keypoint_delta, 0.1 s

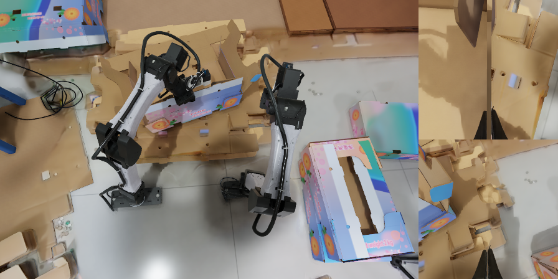R 245 695 425, 19 77 61, 97 -5 -24, 0. L -43 777 465, 43 90 10, 36 -7 -93, 3. Camera 1017, 3 93 36, 100 -3 0

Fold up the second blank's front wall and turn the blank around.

R501484472488486518489488519 L498495503514491500511496488
